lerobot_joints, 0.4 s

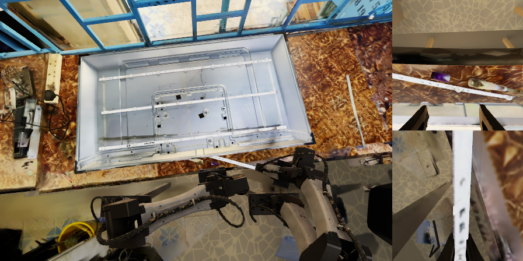R joints -19 66 20 -44 -13 -92, 128 -311 7, 6 22 -97, 96 -28 0, 14. L joints -77 113 83 -57 -19 98, 139 -48 79, 32 2 -95, -10 99 -1, 57. Camera 150 -4 866, 20 2 -98, -2 -100 -2
{"right_j1.pos": -18.6, "right_j2.pos": 65.5, "right_j3.pos": 19.5, "right_j4.pos": -44.5, "right_j5.pos": -13.4, "right_j6.pos": -92.1, "right_grip.pos": 15, "left_j1.pos": -76.9, "left_j2.pos": 113.2, "left_j3.pos": 83.4, "left_j4.pos": -56.8, "left_j5.pos": -18.8, "left_j6.pos": 97.7, "left_grip.pos": 61}

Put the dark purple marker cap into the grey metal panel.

{"right_j1.pos": -18.4, "right_j2.pos": 64.1, "right_j3.pos": 19.0, "right_j4.pos": -44.8, "right_j5.pos": -12.6, "right_j6.pos": -86.2, "right_grip.pos": 0, "left_j1.pos": -75.4, "left_j2.pos": 115.7, "left_j3.pos": 82.4, "left_j4.pos": -54.7, "left_j5.pos": -17.0, "left_j6.pos": 99.9, "left_grip.pos": 60}
